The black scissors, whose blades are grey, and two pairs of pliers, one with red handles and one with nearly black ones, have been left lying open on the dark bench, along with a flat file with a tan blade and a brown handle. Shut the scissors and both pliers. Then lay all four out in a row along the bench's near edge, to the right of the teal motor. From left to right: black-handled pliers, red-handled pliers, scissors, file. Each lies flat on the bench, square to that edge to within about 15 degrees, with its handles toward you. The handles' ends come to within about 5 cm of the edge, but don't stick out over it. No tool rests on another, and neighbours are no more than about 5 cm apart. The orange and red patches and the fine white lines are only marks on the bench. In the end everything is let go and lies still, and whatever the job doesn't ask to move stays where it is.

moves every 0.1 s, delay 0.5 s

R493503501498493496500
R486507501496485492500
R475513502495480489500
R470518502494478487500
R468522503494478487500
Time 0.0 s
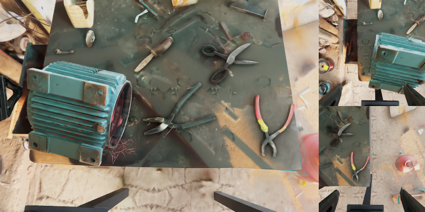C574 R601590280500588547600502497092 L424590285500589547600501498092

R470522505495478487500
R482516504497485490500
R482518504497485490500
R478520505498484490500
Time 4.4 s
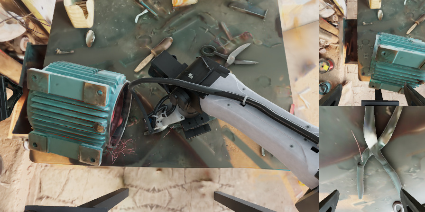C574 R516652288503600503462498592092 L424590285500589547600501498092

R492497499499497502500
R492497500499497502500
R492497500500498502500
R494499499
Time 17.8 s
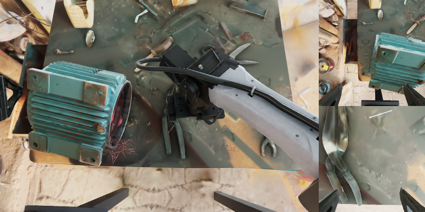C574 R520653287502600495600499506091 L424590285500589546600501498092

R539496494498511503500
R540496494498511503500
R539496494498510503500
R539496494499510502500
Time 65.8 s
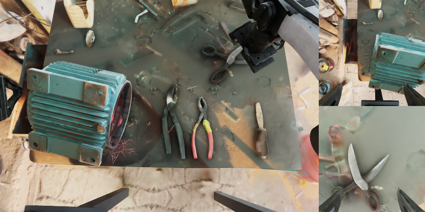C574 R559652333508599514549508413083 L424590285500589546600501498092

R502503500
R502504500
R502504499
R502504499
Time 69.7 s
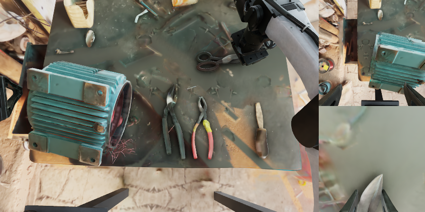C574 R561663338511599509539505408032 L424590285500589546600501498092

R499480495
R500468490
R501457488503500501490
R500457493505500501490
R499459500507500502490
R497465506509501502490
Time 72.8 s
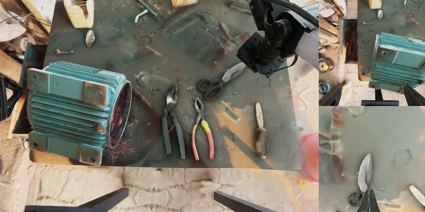C574 R559647322504598519574510434000 L424590285500589546600501498092

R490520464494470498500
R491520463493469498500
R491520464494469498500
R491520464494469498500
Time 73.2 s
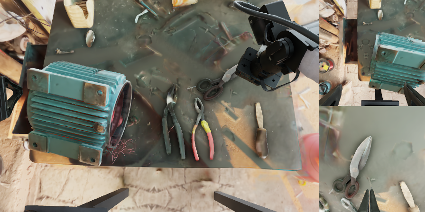C574 R557647312499598518591508460000 L424590285500589546600501498092

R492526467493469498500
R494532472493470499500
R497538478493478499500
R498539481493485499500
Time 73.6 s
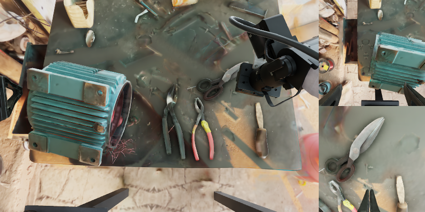C574 R554647305497598518598507482000 L424590285500589546600501498092

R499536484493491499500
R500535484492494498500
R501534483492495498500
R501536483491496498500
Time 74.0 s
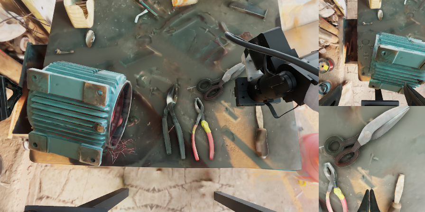C574 R552649299493598517599506509000 L424590285500589546600501498092

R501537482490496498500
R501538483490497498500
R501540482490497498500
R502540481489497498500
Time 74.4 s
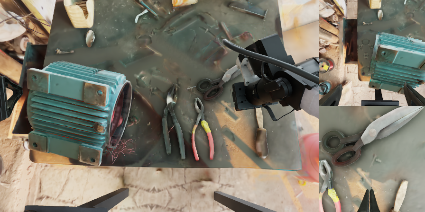C574 R552652299491598519599506516000 L424590285500589546600501498092

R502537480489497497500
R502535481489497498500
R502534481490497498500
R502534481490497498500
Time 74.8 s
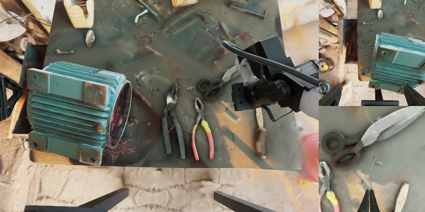C574 R552654300490597520598506516000 L424590285500589546600501498092

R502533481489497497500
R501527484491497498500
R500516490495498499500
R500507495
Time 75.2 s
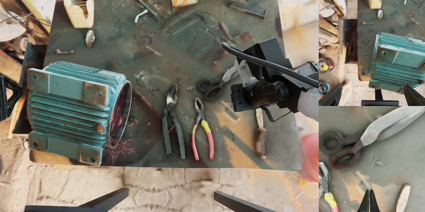C574 R552655300490598520598506516000 L424590285500589546600501498092

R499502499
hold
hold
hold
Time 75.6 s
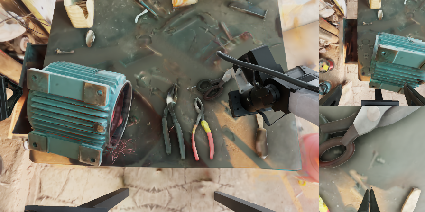C574 R552662296492599512598506518000 L424590285500589546600501498092

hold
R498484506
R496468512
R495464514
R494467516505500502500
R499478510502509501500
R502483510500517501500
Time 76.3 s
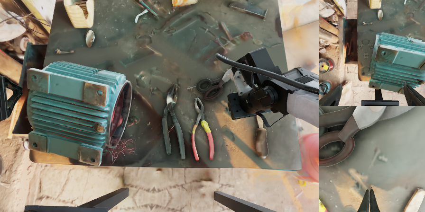C574 R552663295492599511598506519000 L424590285500589546600501498092

R502484519500524502540
R504488524499528502540
R505492528498531501534
R507492531497532501512
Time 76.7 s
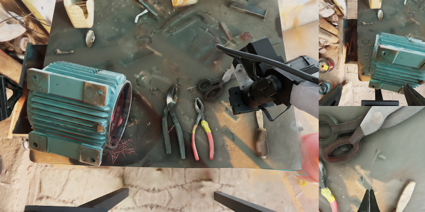C574 R552657296493599508598505518000 L424590285500589546600501498092

R507491533498533500506
R507491534499533500500
R507491534499533500500
R507492533499533499500
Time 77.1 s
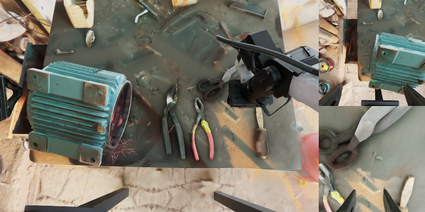C574 R551655299494600506600506501042 L424590285500589546600501498092

R508492533499533499500
R508493531500532498500
R509492525501525498500
R509492521501522498500
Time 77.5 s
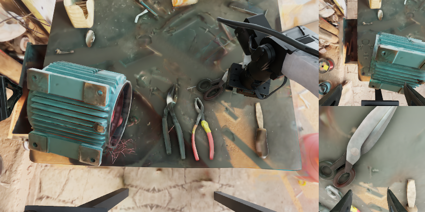C574 R551655307495600502596505473051 L424590285500589546600501498092

R510492520501520498500
R510493520502519497500
R510494518502517497500
R510493515502514497500
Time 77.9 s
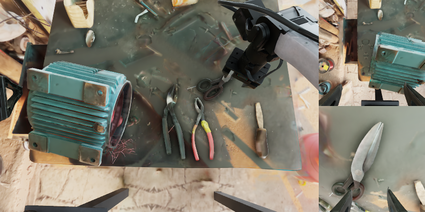C574 R551655315496600499585503447051 L424590285500589546600501498092

R511494515501517497500
R512495515501520496500
R512497515501522496500
R511496511501517496500
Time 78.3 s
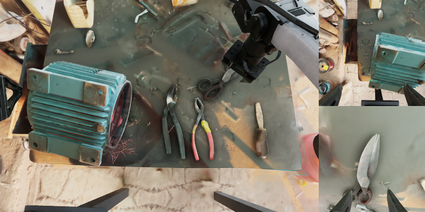C574 R551655320497600498576501435051 L424590285500589546600501498092

R511495509502512496500
R511493508503508497500
R512493507503506497500
R511493507502505497500
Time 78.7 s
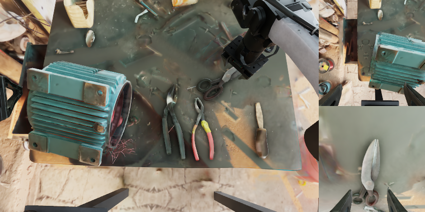C574 R551655322497600496567499425051 L424590285500589546600501498092

R512493506502505497500
R510494507502504497500
R506497503501502498500
R502498502
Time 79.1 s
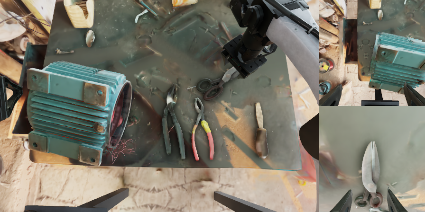C574 R551656323497600496560498420051 L424590285500589546600501498092

hold
hold
hold
hold
